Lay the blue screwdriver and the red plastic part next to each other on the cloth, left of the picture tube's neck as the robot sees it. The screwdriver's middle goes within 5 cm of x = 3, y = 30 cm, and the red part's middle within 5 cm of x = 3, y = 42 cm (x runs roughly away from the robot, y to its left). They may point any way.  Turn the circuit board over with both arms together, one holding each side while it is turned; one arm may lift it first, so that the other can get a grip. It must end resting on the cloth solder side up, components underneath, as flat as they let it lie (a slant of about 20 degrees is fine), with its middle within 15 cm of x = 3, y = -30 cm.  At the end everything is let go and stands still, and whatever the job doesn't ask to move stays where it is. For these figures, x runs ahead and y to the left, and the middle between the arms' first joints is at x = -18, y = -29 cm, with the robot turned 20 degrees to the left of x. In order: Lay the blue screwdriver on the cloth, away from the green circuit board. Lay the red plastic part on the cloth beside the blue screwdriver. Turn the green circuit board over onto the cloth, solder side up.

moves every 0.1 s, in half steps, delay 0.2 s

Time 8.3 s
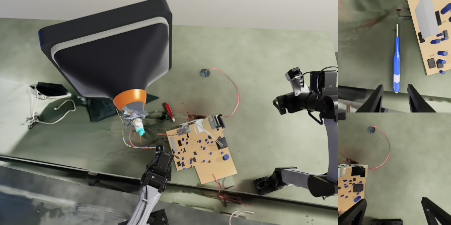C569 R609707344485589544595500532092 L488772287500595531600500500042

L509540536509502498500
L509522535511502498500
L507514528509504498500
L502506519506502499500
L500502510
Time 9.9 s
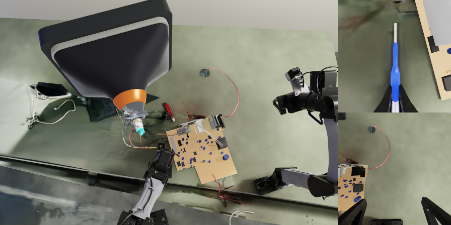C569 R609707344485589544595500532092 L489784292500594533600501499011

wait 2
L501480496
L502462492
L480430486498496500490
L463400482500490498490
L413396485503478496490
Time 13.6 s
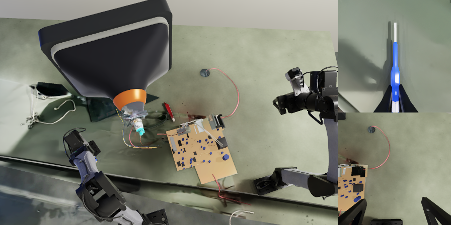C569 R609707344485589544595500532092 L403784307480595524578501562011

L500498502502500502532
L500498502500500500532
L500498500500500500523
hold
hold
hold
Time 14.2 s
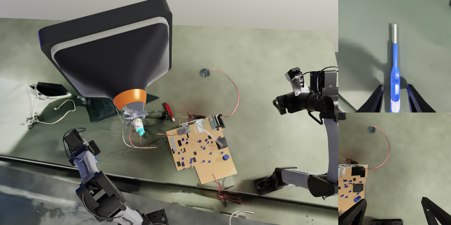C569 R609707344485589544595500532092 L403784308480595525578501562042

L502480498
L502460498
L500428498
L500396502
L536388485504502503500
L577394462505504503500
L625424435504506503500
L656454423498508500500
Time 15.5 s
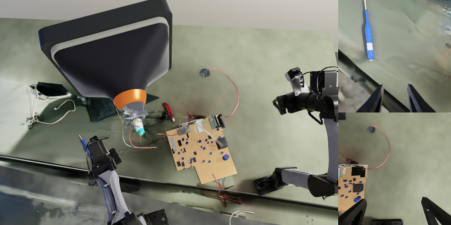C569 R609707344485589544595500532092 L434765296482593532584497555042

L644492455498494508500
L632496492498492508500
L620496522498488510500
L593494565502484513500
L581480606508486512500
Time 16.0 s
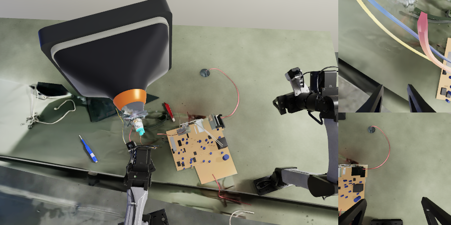C569 R609707344485589544595500532092 L470763291487593535590496544042

L561474634514488511500
L553472651516492509500
L550476661518498510500
L549478663516502509500
L550486661514504511500
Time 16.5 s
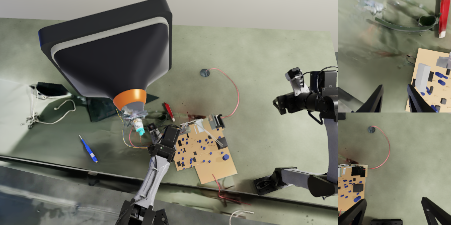C569 R609707344485589544595500532092 L487764313484593532588499547042

L548490660514506511500
L536504636510506512500
L523516611505508515500
L502528572499506516500
L487534544497504516500
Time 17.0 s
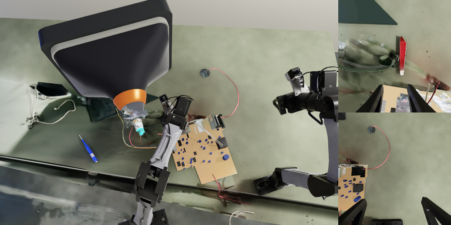C569 R609707344485589544595500532092 L499765346485590541589494545042

L483524515497504516500
L480508506499502514500
L482494507502502513500
L482492507502502513500
L482492507502500513500
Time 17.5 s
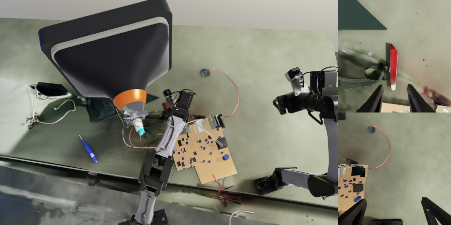C569 R609707344485589544595500532092 L501771353485590540590496543042

L482492507502500511500
L484492507502500511500
L489496504500500508500
L494500501
L497504495
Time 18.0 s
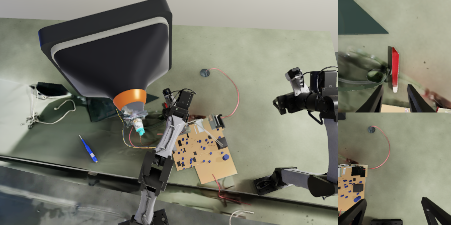C569 R609707344485589544595500532092 L500769354481589542590499543042

L499504494
L501504494
L501504496
L503502496
L502502498
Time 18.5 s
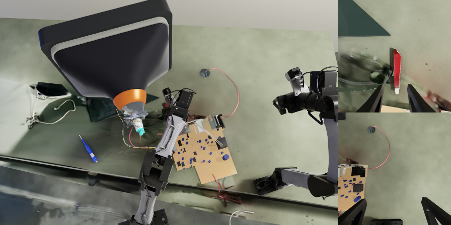C569 R609707344485589544595500532092 L499769354480589541590501543042

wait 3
L502518509498502498500
L503536517
L498554528
L496558538503504495500
L497544544507502493500
L499530547510502492500
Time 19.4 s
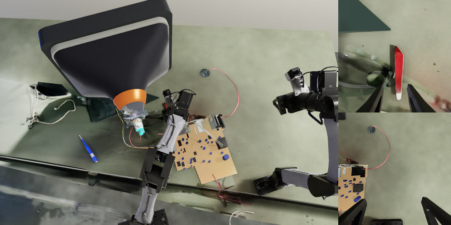C569 R609707344485589544595500532092 L498777354478590537590505542042

L499524536508502491500
L500518529508502491500
L502516521505502493500
L505516515504502493500
L506514511502502492500
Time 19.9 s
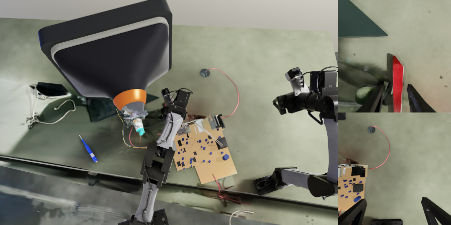C569 R609707344485589544595500532092 L497781359479589539591503542042

L506514511502502492500
L506514511502502492500
L506514511502502492500
L506514509501502494500
L505512505
L508508500
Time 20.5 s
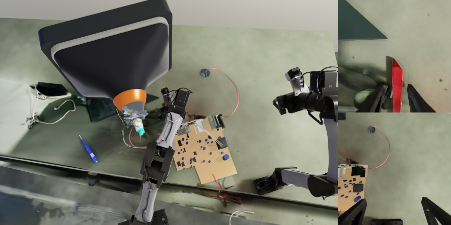C569 R609707344485589544595500532092 L496782361479589541591502542042

L509506496
L509506494
L509506494
L507504495
L503504495
L503504495
L503502495498500498460
L501500494498500498460
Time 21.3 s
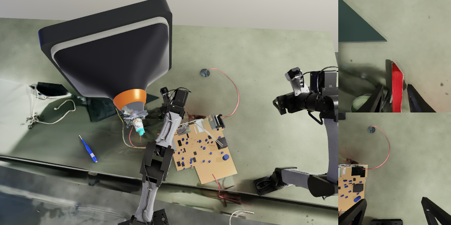C569 R609707344485589544595500532092 L496782362480589541591500542042

L501498496500500500481
L497496495500498502484
L498478489500498502484
L499460485500498502484
L484436460508498502490
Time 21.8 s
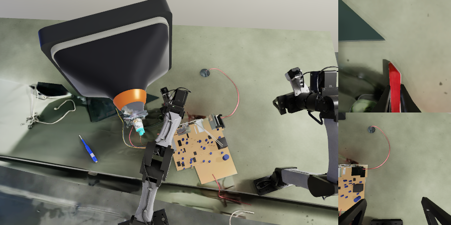C569 R609707344485589544595500532092 L497783362482589541591499542016

L468412436516496501490
L436400404533494500490
L406388398551492502490
L379388402564488505490
L355390420572482508490
L325404437565476513490
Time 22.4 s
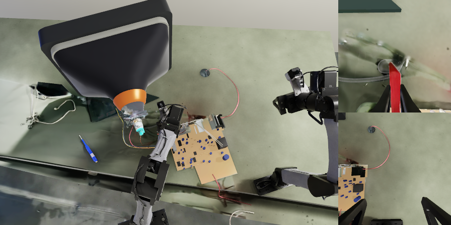C569 R609707344485589544595500532092 L493778339492586550592486537016

L306422441551474518490
L287450441530472522490
L289478433510474522490
L309496437496482518490
L334470461500494512490
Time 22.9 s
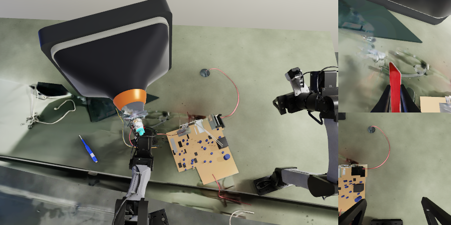C569 R609707344485589544595500532092 L463768327486569571587474542016

L345454479500500510490
L345454488494502511490
L343458501488504510490
L343470497480504508490
L345480491476504507490
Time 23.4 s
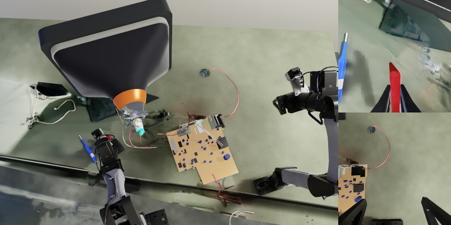C569 R609707344485589544595500532092 L423770318476575562581480555016

L346486486472502507490
L347492482470500506490
L345498479468500506490
L364504477471500504490
L381510474471498504490
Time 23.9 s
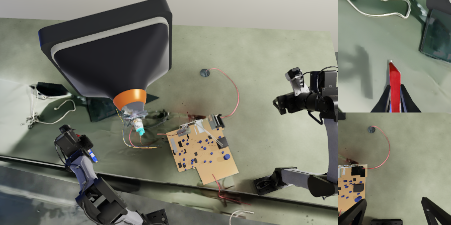C569 R609707344485589544595500532092 L393772318475583550579488559016

L414518473475498503490
L433522477478498506490
L458520475482498507490
L469514480488498510490
L473500482491496513490
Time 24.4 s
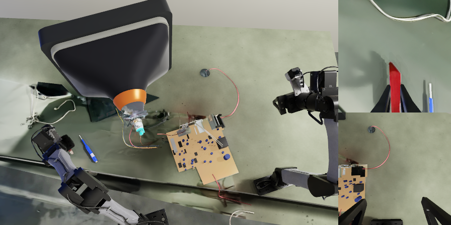C569 R609707344485589544595500532092 L373781317478589540579492561016

L472494486493496513490
L472494486493496513490
L474494487493496513490
L474494487493494513490
L474494487493494513490
L474494487493494513490
L474494487493494513490
L476494487494496511490
L480494488494496509490
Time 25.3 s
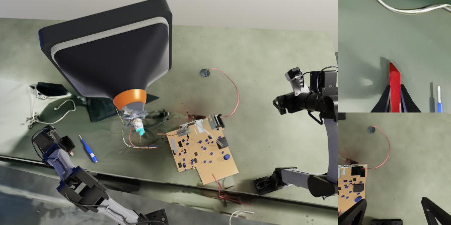C569 R609707344485589544595500532092 L373783316478590539580493560016

L482494488496496507490
L484494491496496507490
L489494494
L495494497
L500494502
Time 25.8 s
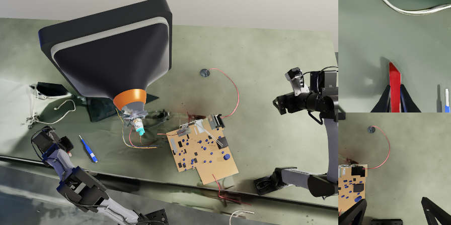C569 R609707344485589544595500532092 L370783315474590536579498561016

L502494502
L504494503
L504494503
L504494503
L504494503
L502494502
L502494502
L502494502
L502494500
L502494502
L502496500
L502496500
L502494500500500500525
L502496500500500500525
L502496500500500500520
L502496500
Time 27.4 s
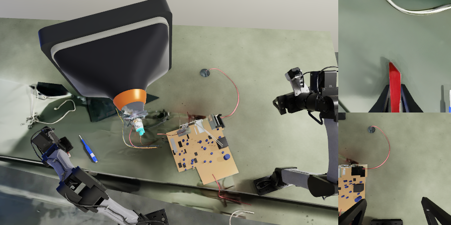C569 R609707344485589544595500532092 L370783314473590535579499562040

L500496500
L500496500
L500476500
L500456502
R480512500492500498500 L502422502
R459524500487500495500 L497388504
R431546498475500491500 L542386516510508492500
R419558498465504489500 L589404526514514480500
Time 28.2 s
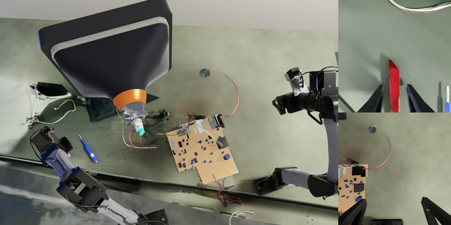C569 R606708344484589542594500535092 L370779314474590534579499562040

R417566498462508486500 L646446527515522464500
R419564498462512484500 L687482533516528452500
R422562493463514482500 L709506525515530444500
R420560490463514482500 L706508519516528442500
R423564489463512480500 L700498507518524442500
